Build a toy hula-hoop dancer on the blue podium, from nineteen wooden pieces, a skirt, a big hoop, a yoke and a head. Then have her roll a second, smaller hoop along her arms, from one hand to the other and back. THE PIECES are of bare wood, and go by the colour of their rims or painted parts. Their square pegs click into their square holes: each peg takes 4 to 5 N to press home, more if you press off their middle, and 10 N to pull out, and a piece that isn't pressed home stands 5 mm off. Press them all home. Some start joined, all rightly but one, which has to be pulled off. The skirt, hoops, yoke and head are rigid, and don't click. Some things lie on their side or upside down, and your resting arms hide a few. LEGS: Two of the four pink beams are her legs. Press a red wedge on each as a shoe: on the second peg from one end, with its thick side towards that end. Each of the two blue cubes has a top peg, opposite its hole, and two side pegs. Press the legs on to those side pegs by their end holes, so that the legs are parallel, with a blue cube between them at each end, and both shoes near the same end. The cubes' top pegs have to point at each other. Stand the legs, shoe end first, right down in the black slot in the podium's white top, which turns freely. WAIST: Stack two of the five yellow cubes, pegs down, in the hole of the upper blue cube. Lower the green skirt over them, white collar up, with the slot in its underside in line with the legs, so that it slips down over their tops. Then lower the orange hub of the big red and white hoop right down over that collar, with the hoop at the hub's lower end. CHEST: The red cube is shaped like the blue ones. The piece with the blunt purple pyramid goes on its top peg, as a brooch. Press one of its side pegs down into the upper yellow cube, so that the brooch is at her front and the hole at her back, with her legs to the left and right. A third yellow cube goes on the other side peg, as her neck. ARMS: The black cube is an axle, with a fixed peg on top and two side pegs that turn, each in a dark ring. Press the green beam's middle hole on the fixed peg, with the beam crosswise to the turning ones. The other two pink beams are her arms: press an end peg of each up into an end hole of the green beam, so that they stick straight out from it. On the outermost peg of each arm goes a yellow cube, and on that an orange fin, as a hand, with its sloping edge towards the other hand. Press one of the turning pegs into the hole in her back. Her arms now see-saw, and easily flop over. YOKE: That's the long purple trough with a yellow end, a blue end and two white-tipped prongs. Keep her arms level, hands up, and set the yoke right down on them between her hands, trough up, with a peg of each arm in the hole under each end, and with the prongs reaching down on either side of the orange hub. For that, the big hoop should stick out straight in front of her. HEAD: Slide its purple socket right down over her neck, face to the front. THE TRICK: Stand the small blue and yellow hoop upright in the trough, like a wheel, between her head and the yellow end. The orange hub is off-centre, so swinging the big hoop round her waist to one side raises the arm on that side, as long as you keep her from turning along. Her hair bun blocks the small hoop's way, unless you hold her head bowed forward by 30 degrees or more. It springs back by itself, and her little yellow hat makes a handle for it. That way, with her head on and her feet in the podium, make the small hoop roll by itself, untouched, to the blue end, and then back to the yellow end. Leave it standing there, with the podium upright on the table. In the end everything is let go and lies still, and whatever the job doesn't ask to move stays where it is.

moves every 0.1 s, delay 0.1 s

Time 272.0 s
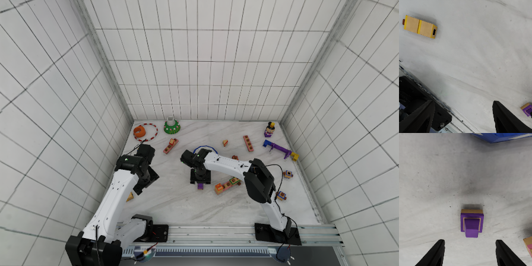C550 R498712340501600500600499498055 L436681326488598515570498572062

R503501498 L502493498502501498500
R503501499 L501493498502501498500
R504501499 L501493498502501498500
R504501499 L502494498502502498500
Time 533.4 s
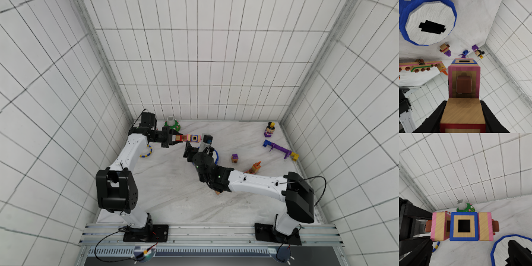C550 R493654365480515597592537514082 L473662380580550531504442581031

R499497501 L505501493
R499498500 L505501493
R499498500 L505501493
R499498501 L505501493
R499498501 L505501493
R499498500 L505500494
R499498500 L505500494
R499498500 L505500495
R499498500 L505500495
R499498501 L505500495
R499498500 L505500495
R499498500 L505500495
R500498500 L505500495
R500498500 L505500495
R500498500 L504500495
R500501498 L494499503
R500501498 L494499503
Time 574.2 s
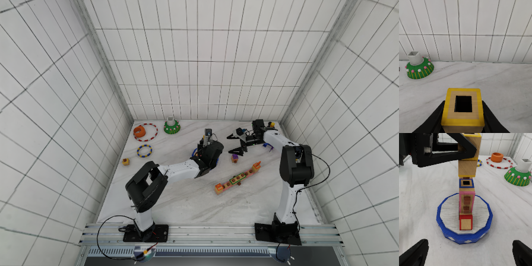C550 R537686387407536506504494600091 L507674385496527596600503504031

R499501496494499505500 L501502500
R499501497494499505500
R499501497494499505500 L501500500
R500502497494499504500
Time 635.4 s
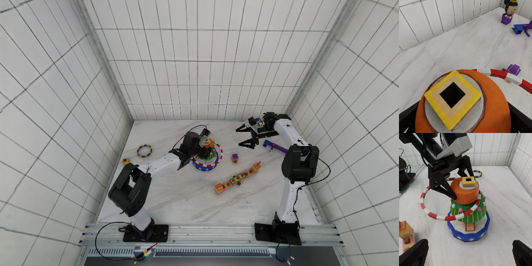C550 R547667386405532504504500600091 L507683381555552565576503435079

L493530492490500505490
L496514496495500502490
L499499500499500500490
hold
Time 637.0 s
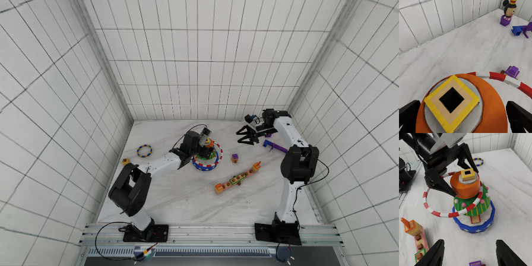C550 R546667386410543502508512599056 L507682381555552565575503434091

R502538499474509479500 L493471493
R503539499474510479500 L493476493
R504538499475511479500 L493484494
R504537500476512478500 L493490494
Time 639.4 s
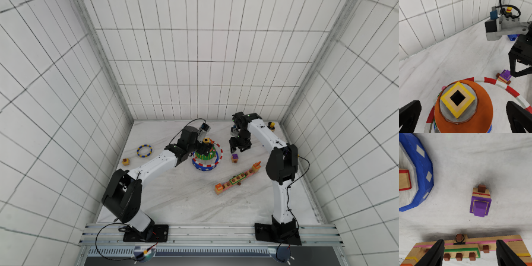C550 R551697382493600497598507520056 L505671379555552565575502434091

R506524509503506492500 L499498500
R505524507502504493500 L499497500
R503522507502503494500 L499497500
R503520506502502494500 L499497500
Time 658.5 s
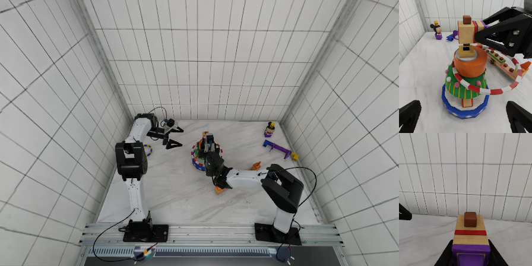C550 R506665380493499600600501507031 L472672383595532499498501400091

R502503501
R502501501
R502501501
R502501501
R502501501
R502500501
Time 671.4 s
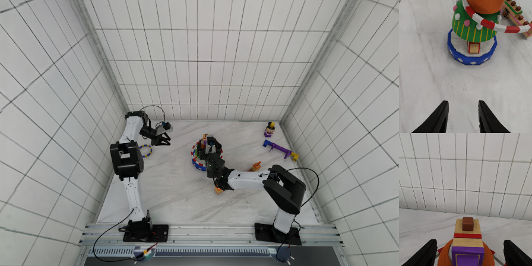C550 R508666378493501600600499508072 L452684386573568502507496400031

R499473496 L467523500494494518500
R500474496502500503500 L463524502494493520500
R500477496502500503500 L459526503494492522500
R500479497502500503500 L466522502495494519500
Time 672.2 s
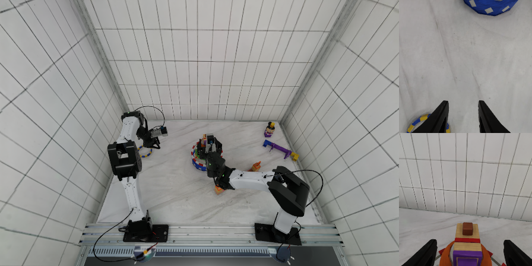C550 R508663378493502600600497507072 L435694387545589502520492402031

R499479498502499504500 L456525502495491522500
R499479498503499504500 L463521501496492518500
R499479498503499505500 L460522500496491520500
R499478498503499505500 L459523500495490521500
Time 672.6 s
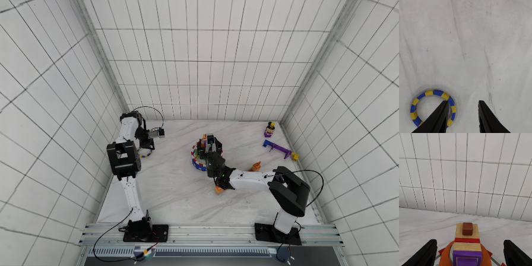C550 R508663378493502600600497507072 L426698388529596503528494404031

R499478498503499505500 L465522499495491518500
R499478498503499505500 L466523499496492517500
R499478498503499505500 L469522498496493515500
R499478498503499505500 L470522497496493514500
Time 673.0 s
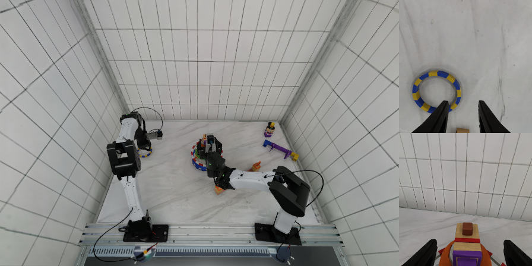C550 R508663378493502600600497507072 L419703389515599502535497406031

R499481498502499504500 L475518498497494511500
R499487498502499503500 L480518497497495509500
R499496499 L484518497498496507500
R498502500 L486518496498496506500
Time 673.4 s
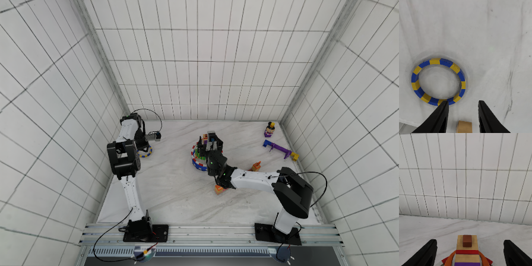C550 R508657377492499600600501508072 L414706389506600502538499408031

R498503500 L487518497498496506500
R498503500 L487515498498497506500
R498503500 L488515498498497505500
R498503500 L490517497498497504500
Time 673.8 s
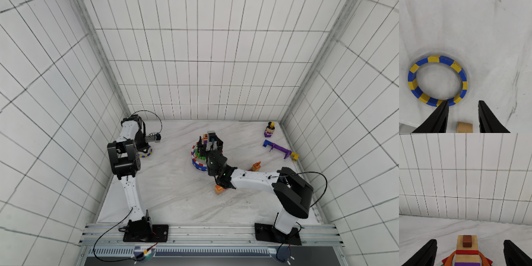C550 R508657377492499600600501508072 L413709389503600502539500408031

R498503500 L491515495498498503500
R498503500 L491512495498498503500
R498503500 L491509496498498503500
R499503500 L491507497498498503500
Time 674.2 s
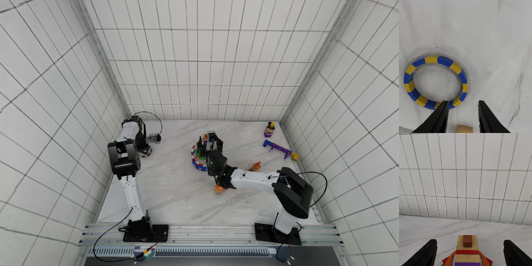C550 R508657377492499600600501508072 L412711389502600501540500408031

R499502500 L492507496498498503500
R499502500 L492507496498498503500
R500503500 L492507496498498503500
R500503500 L492507496498498502500
R500502500 L492507496498498502500
R500502500 L493507496498498502500
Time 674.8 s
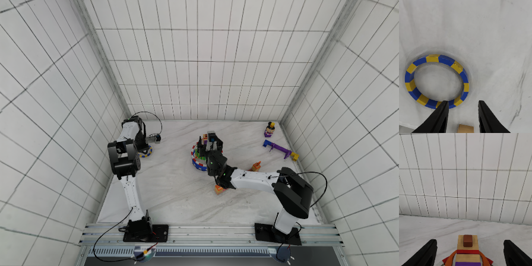C550 R508657377492499600600501508072 L412711389502600502540501408031

R500502501 L495507496498498502500
R500503500 L496506496498499502500
R500503500 L496506496498499502500
R500502501 L496506496
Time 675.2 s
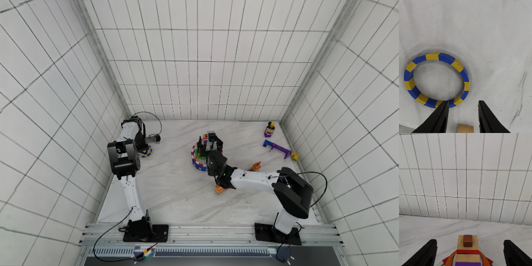C550 R508657377492499600600501508072 L411712389501600501541501409031

R500502500 L496505497
R500503501 L496505497
R500502501 L496505497
R500502501 L497505497
R500503500 L497505497
R500502500 L497505497
R500502501 L497505497
R500502501 L497505497
R500502500 L497504497
R500503501 L498503498
R500502501 L498502499
R500503500
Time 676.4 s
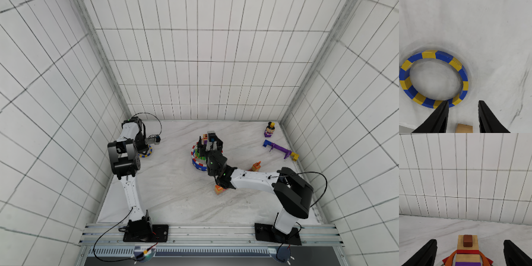C550 R508657377492499600600501508072 L411713388500600500541500409031

R500503501
R500502501
R500502501
R500503500 L499508499
R500502500 L500514499499499499500
R500502501 L500513499
R500502501 L500513501
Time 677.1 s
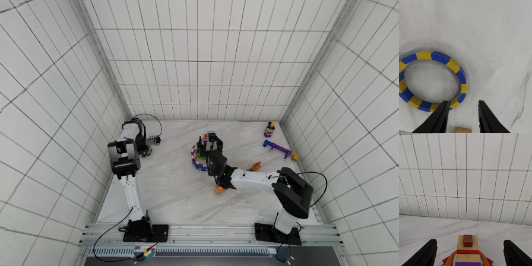C550 R508657377492499600600501508072 L411715388500600499541499409031

R500503501 L500511501
R500503500 L500510501
R500502500 L500508502
R500503501 L500507503
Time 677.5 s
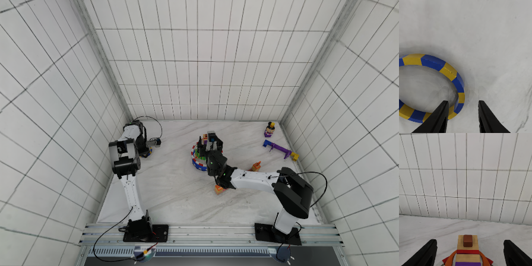C550 R508657377492499600600501508072 L411719387500600498542498409031

R500503501 L500507503
R500502500 L500509501
R500502501 L500510501
R500503501 L500506501
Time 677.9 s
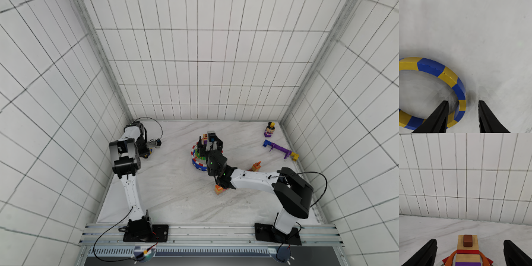C550 R508657377492499600600501508072 L410722387500600499542499409031

R500502501 L500503502
R500502501 L501500502
R500502500
R500502500
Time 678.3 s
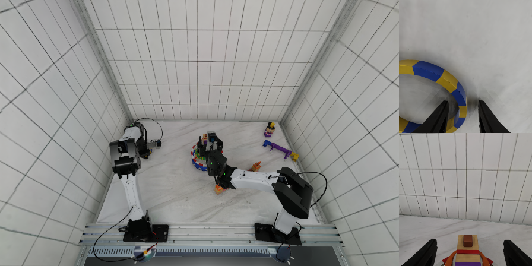C550 R508657377492499600600501508072 L410723388500600499542499409031

R500503501
R500503501
R500502501
R500502500
R500503501
R500503501
R500502500
R500503500
R500502501
R500502501 L501499500500501500469
R500503501 L500499500500501500469
R500503500 L500499500500501500489
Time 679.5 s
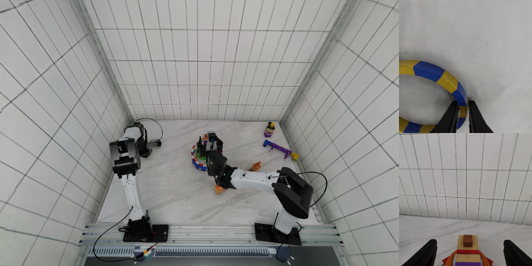C550 R508657377492499600600501508072 L410723388500600499542499409010

R500503500 L500499500500501500494
R500503501 L500499500500501500494
R500503501 L500499500500501500494
R500503501
R500503501
R500502500
R500503500
R500503501
R500503501
R500503500
R500503500
R500503501
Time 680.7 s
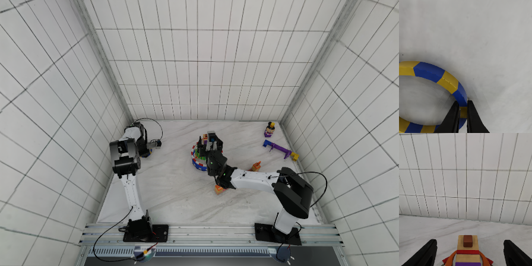C550 R508657377492499600600502508072 L410723388500600499541499409007

R500503500 L500492500
R500503501 L500485500
R500503501 L503475500
R500503500 L505465502501501500494
R500503500 L511463499502503500494
R500503501 L517463496503505501494
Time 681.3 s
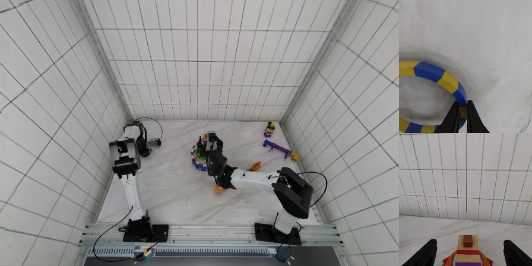C550 R508657377492499600600502508072 L411720387501600497541497409007

R500503501 L527469488503508501494
R500503500 L538477483503511501494
R500503500 L543486478502513500494
R500503500 L542491480503513501494
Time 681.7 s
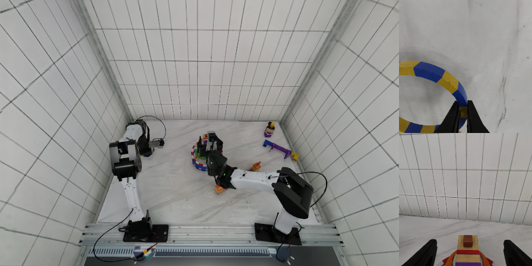C550 R508657377492499600600502508072 L418714382501600496534496406007

R500503500 L534492487505511501494
R500503500 L533492488506511501494
R500503500 L533492488507511501494
R500503501 L533493487506511500494
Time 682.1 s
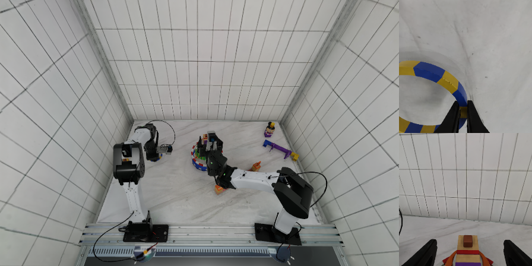C550 R508657377492499600600502508072 L430714374500600494522494403007

R500503501 L535495486506512500494
R500503500 L532496488506511500494
R500503500 L526496490506509500494
R500503501 L520499494506507500494
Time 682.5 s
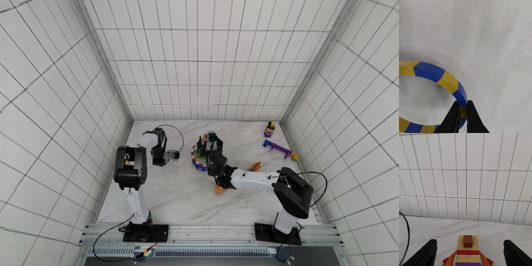C550 R508657377492499600600502508072 L440715367500600494510494401007

R500503501 L516502497506505500494
R500503500 L512501500505503500494
R500503500 L509503503505502500494
R500503501 L505503505506501500494
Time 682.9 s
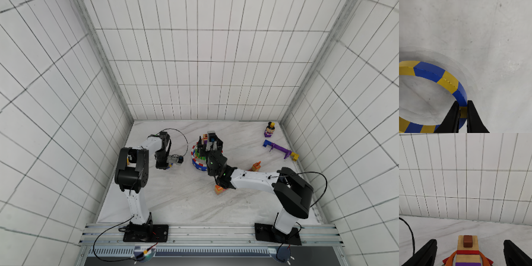C550 R508657377492499600600502508072 L444718364499600495505495400007

R500503500 L504506504505501500494
R500503500 L504503504504501500494
R500503501 L504502506504501500494
R500503501 L504504505504501500494
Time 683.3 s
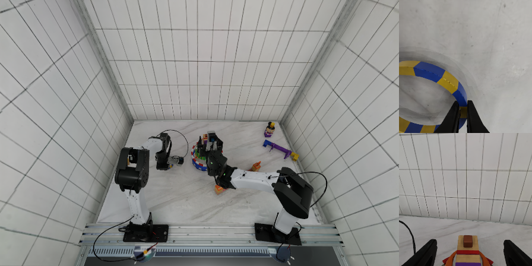C550 R508657377492499600600502508072 L444720364500600496504496400007

R500503500 L504507503
R500503500 L503507502
R500503501 L503506502
R500503500 L503506503
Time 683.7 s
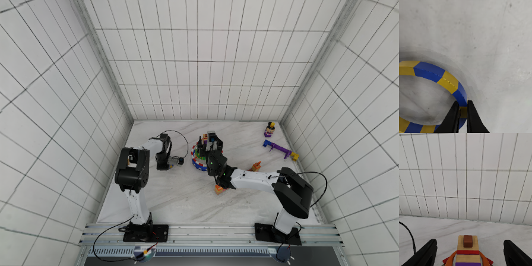C550 R508657377492499600600502508072 L444721364500600498504498400007

R500503500 L503505501
R500503500 L503504501
R500503501 L503504501
R500503500 L503504500
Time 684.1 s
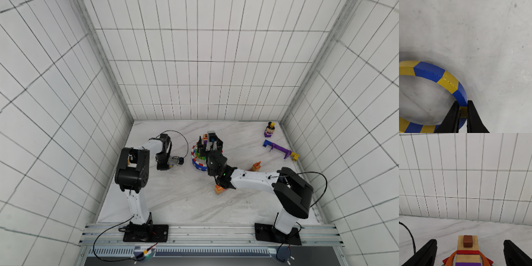C550 R508657377492499600600502508072 L445722364500600499504499400007

R500503501 L503504500
R500503500 L503504500
R500503500 L503503500
R500503501 L503503500
R500503500 L503503500
R500503500 L503503500
R500503501 L503503500
R500503500 L502503500
R500503500 L501503500
R500503500
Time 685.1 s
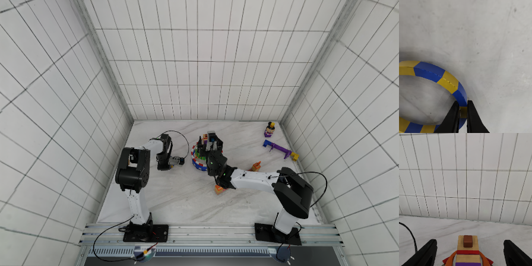C550 R508657377492499600600502508072 L445722365500600499503499400007

R500503501
R500503500
R500503500
R500503500 L499500500500499501533
R500503500 L499500499500499501533
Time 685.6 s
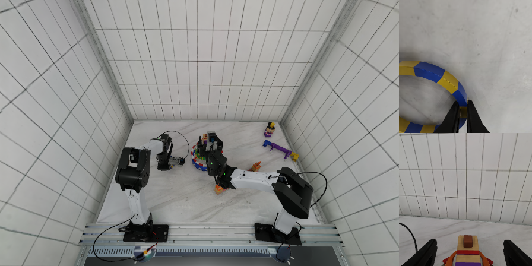C550 R508657377492499600600502508072 L445723365500600499503499400012

R500503500 L499494500500499501524
R500503500 L499488500
R500503501 L498479500
R500503501 L498471502500497501500
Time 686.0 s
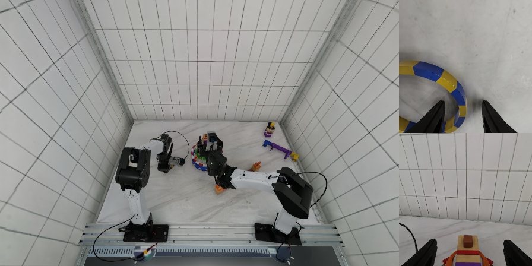C550 R508657377492499600600502508072 L446723364500600498503498400039

R500503500 L495465505501493502516
R500502500 L492463506502489503516
R500502500 L488467504502483506509
R500502500 L486471503502478507500
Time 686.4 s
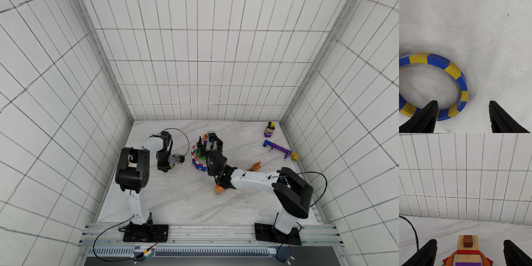C550 R508657377492499600600502508072 L445717365499600497508497400054

R500502500 L484476503502474509500
R500502500 L483478504503472509500
R500502500 L482481505504471510500
R500502500 L481483505504471510500
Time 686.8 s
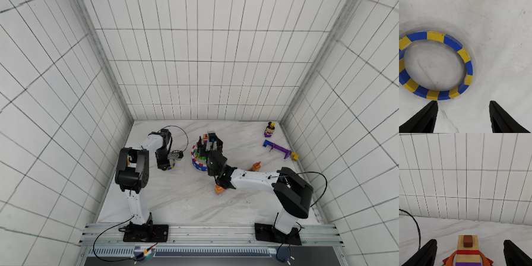C550 R508657377492499600600502508072 L443713365492600496528499404055

R500502500 L480484505504470510500
L480486506504470511500
L479488505504469511500
L478491505504469511500
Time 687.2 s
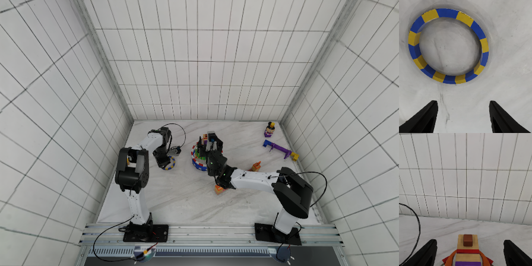C550 R508657377492499600600501508072 L441711367485599497551505414055

L477492504504469511500
L476491504505469512500
L476491505506469512500
L477491505507470512500
